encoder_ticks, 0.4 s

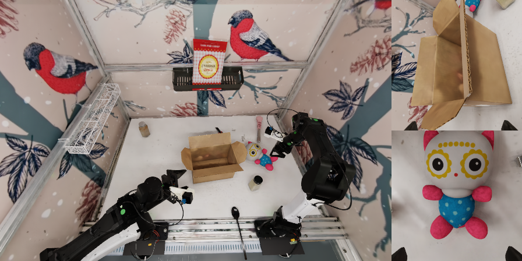R joints -16 98 90 -75 -16 -66, 337 -355 165, 18 24 -96, 77 -64 -1, 87. L joints -54 26 34 -31 -5 59, 151 119 231, 60 -70 -40, -60 -6 -80, 74. Camera -118 70 874, 64 0 -77, -2 -100 -1
1866,3163,3067,1199,1870,1301,87,1431,2341,2434,1690,1997,2715,74

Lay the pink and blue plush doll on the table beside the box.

done
